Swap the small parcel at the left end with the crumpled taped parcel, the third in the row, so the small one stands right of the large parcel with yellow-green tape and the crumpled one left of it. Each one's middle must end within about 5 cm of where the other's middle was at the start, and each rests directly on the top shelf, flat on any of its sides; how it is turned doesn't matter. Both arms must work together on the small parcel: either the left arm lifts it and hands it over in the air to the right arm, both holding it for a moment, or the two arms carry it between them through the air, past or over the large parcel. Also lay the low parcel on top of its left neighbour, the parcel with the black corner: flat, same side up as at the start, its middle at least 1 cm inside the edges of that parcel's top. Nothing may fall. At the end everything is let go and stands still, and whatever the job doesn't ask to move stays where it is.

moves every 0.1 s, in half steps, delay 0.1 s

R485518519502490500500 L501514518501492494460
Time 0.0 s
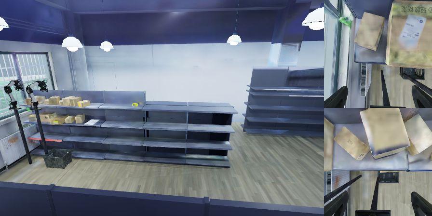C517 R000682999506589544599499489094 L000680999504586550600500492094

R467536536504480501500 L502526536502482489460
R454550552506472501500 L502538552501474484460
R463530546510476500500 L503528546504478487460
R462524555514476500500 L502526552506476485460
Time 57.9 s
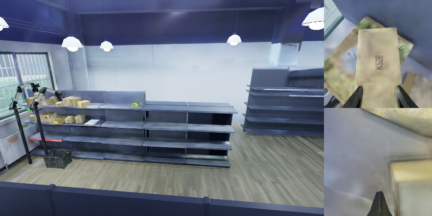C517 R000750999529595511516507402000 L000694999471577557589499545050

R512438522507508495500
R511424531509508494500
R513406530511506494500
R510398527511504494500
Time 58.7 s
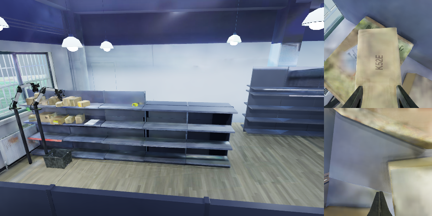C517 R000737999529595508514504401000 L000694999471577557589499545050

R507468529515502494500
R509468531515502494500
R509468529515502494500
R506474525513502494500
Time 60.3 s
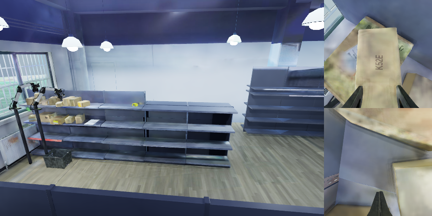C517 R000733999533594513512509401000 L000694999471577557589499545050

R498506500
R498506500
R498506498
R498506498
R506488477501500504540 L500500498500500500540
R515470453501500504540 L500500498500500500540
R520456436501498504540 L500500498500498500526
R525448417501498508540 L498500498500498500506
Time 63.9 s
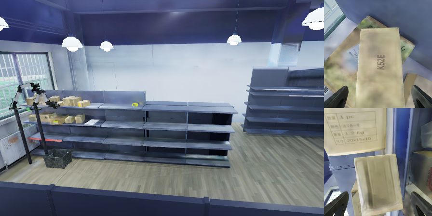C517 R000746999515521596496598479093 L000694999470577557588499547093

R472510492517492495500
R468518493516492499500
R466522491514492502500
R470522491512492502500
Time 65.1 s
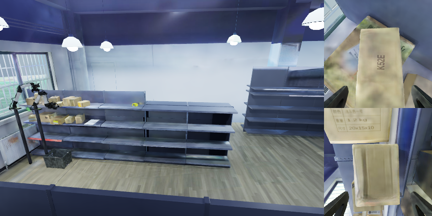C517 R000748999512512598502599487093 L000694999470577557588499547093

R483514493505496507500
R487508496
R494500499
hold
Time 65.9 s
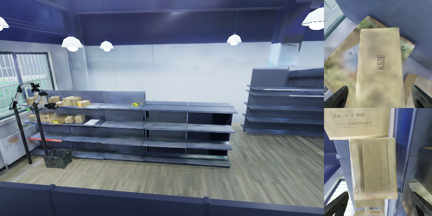C517 R000749999510510599500600490093 L000694999470577557588499547093

hold
hold
hold
hold
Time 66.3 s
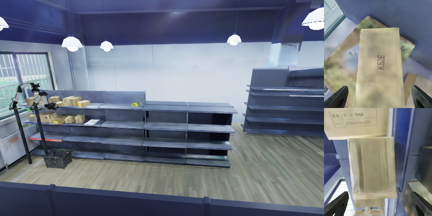C517 R000750999510510599499600490093 L000694999470577557588499547093

hold
R505496507 L497508507
R507490517500498498500 L496516511
R508490525500496498500 L492526515
R509490531499494496500 L487536522
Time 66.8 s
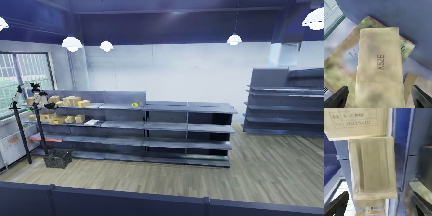C517 R000749999510510599497600491093 L000695999470577557588500547093

R508492539499494496500 L484534527
R511494541499494494500 L486526529503502495500
R515498540497496494500 L488524528505504495500
R516498540497496494500 L490520528505504493500
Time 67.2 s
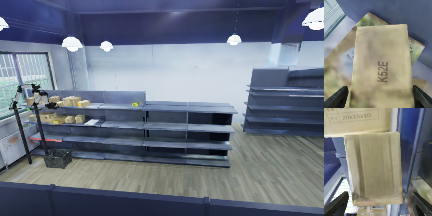C517 R000749999505509599496600491093 L000703999467577554587504548093

R519498529497500492500 L493504519507504491500
R519500527497500494500 L495496519509504491500
R516502526497502494500 L496496515507504491500
R517500528497500494500 L494496511505504491500
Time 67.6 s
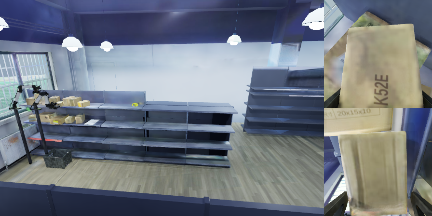C517 R000748999502509600497600491093 L000708999467577555588504548093

R516500526499500494500 L491494507505504491500
R518500525499500492500 L492492503503504491500
R516500526499502494500 L494490499501504494500
R515498530499500492500 L495488497501504494500
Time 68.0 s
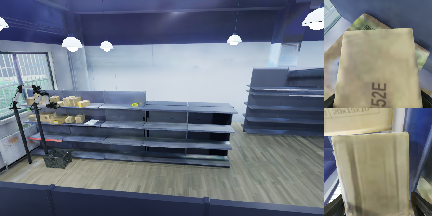C517 R000749999500509600497600491093 L000709999468576556588502548093

R514498526499502492500 L495490495501502494500
R517496520499502492500 L495490495501502494500
R517494516497504492500 L495490495501502494500
R518494513497504492500 L495490495499502494500
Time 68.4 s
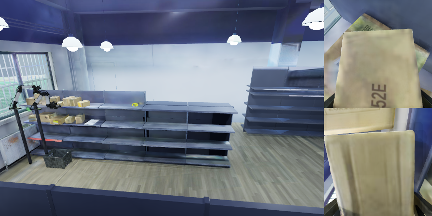C517 R000749999499509600497600491093 L000709999468576557588501548093

R516494514497504494500 L497490494
R516494514499504494500 L499492496
R516494514499504492500 L503496495
R516494514499504492500 L503498495
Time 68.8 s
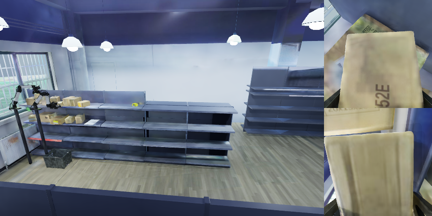C517 R000749999499509600497600491093 L000708999470577557588500547093

R514494514499504492500
R514494510499502492500
R509496507
R506498501
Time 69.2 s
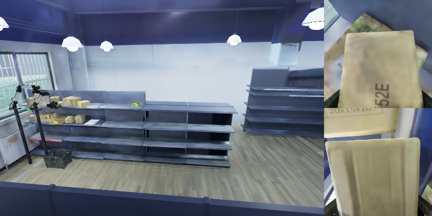C517 R000748999500510600499600490093 L000708999470577557588499547093

hold
hold
hold
R498500500500500500492 L498498502502500500492
R498500500500500500492 L498498502502500500492
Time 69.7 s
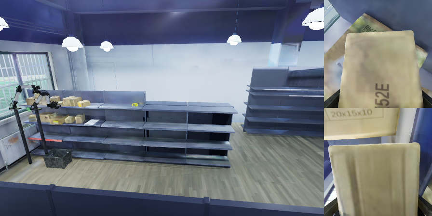C517 R000748999501510599500599490092 L000708999470577557588499547092

R498500500500500500484 L500500500500500500484
R498500500500500500484 L500502500500500500484
R498504500499500504484 L500500500500500500484
R496502499499500504484 L500502500500500500484
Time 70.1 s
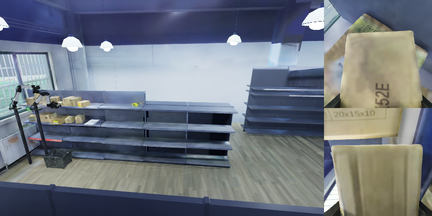C517 R000748999501510599501599490077 L000707999470577557588499547081

R496502499500500502484 L500502500500500500492
R496500499501500504484 L500502500500500500492
R496500499501500504492 L500500500500500500492
R496500499500500502492
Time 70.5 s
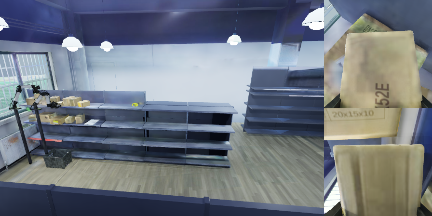C517 R000748999501510599501599490075 L000707999470577557588499547081

R496500499500500502492
hold
L500476502
L498452502
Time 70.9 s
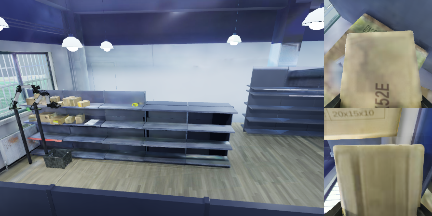C517 R000748999501510599501599490075 L000707999470577557588499547081

R498478498 L471444509500506500490
R496456499 L446452517500512500490
R496452499 L442480515496512503490
R495436495 L430480519498514502490
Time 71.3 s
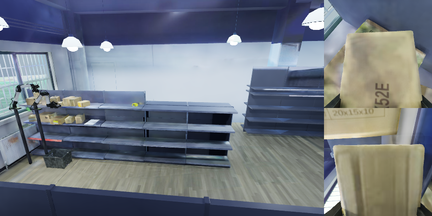C517 R000747999502511599498599489075 L000702999472578555589500545081

R497424492503500491490 L435476527504520497490
R494414489502500489490 L434476529504524497490
R488404488504500485490 L428474534505524495490
R487400484504500485490 L429472540509526494490
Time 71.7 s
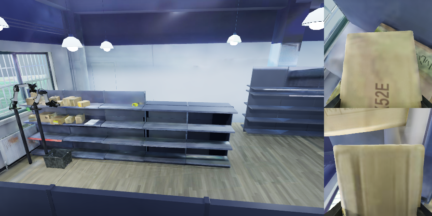C517 R000739999502512599493599488075 L000701999474581553592503539081

R485400480504500487490 L433476539508528497490
R483396480502500488490 L434478541508530497490
R477394481502500489490 L436478545510532496490
R469394483502500489490 L434478543509532494490
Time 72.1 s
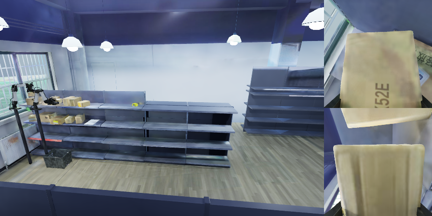C517 R000728999504512599494599488075 L000701999479583552595504532081

R462400488504498489490 L434480543510532496490
R457406495504496489490 L434482545512534496490
R456410501505494491490 L438486542514534496490
R446418519505490491490 L442498542514534496490
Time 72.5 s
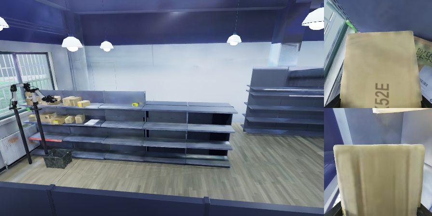C517 R000715999505511599495599489075 L000702999485584551597503523081

R439428536505488491490 L446506543515534496490
R435440547503486493490 L455510546517534495490
R438450554503488491490 L467524546520534497490
R446454557504492487490 L477536548522532497490
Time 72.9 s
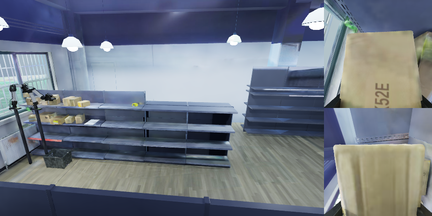C517 R000708999497511599493599489075 L000709999493586551599501512081

R447458563504494485490 L484548549522530497490
R467456546507496481490 L491524548524524496490
R473452547510498474490 L494526552526522498490
R470456551510498474490 L496538553528520498490
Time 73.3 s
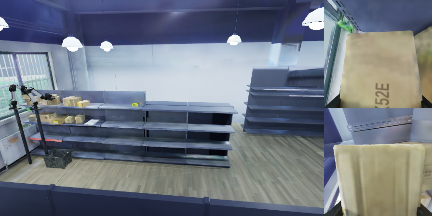C517 R000709999491513599489598486075 L000719999499585552600500503081

R458456565510496474490 L494558550526520498490
R467458550510496476490 L493538548524518496490
R471464547511498480490 L494538554524516498490
R477468546513500480490 L497544557526518498490
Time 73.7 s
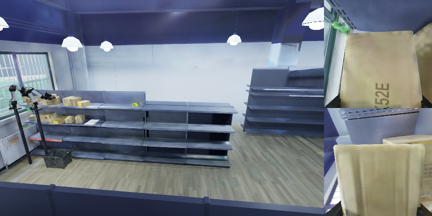C517 R000709999486514598493599485075 L000728999502584555600499498081

R472470551513498480490 L500560549522518497490
R477472546511498482490 L499560543517516495490
R490480536512502484490 L497544543518512497490
R498486529510502486490 L499528547520510497490
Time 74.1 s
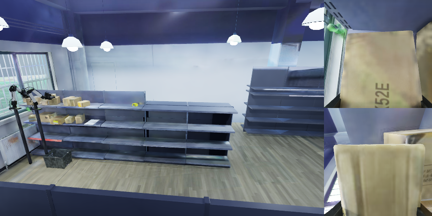C517 R000709999484514598496599485074 L000737999505582556600498493081

R501490522510502486490 L501520544518510497490
R501492518510502488490 L502520540516508497490
R499494516509502491490 L501522534514508498490
R502498512507502491490 L501522532512508496490
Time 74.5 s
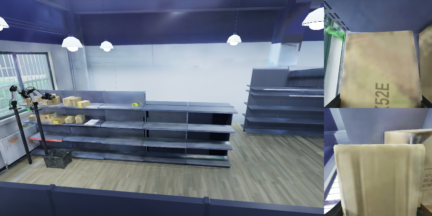C517 R000710999483513598499599487074 L000741999506580559600499492081

R504502510505502493490 L501522532512508496490
R505508507505502493490 L501522530512506496490
R505506507505502493490 L500520528512506496490
R505504505503502495490 L502516528512506496490
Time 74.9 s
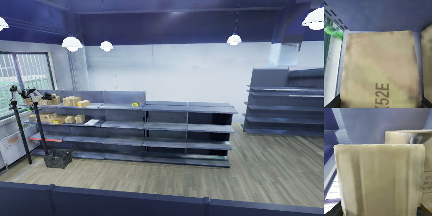C517 R000711999483511598501599489074 L000743999506580559600499491081

R505502505 L501510530512506496490
R505500505 L502510528510506496490
R505500505 L502508528510506496490
R503500506 L502508528510506496490
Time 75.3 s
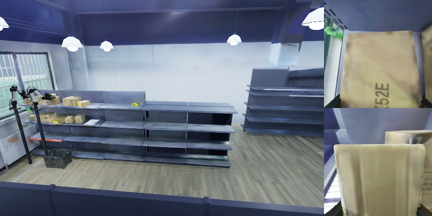C517 R000711999483511598501599489074 L000744999506579560600499491081

R503500504 L502508524508506497490
R505500503 L503504516504504497490
R505500503 L503502508
R504500501 L503502504
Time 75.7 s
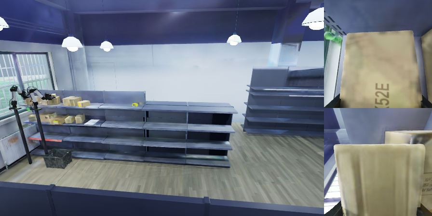C517 R000711999483510598501599490074 L000744999508577563599498489081

R504500501
R504500501
R504500501
R504500501
